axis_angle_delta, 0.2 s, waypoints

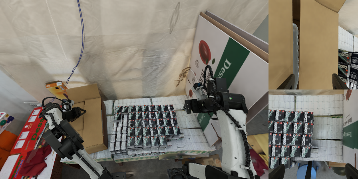R 277 -272 377, 48 1 -88, 2 -100 0, 94. L 394 437 186, 53 -43 -73, 14 -81 58, 59. Camera -50 59 916, 66 -2 -75, -5 -100 -2

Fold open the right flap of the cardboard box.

left position: 0.5 -0.2 -0.8; rotation: 0.60 -0.80 0.03 0.3; gripper: 6.0
